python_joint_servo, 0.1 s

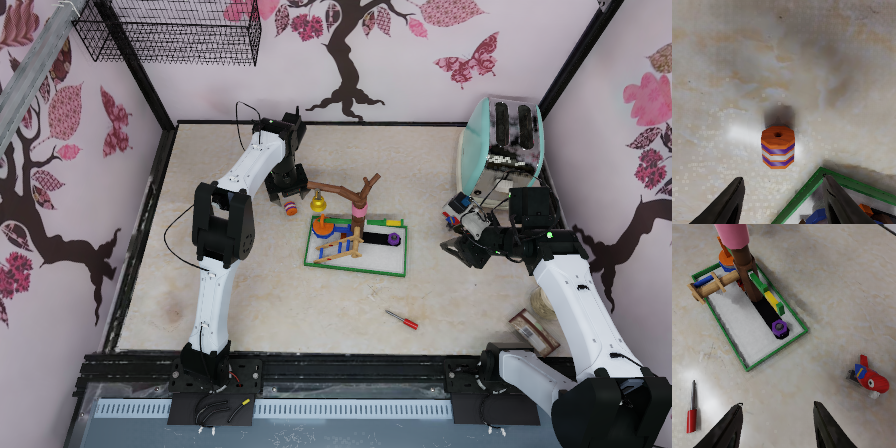R joints 1 62 50 -48 -31 -40, 258 -213 180, 43 52 -74, 76 -65 -1, 51. L joints -17 136 122 -76 2 -37, 435 161 65, -1 -2 -100, 35 -94 2, 56. Camera -120 42 918, 49 0 -87, 0 -100 0
right.servo_j([0.024, 1.091, 0.879, -0.838, -0.542, -0.704])
right.gripper.move(0.051)
left.servo_j([-0.290, 2.373, 2.123, -1.333, 0.033, -0.645])
left.gripper.move(0.056)

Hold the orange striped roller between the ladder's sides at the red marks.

right.gripper.move(0.052)
left.servo_j([-0.298, 2.369, 2.125, -1.340, -0.003, -0.660])
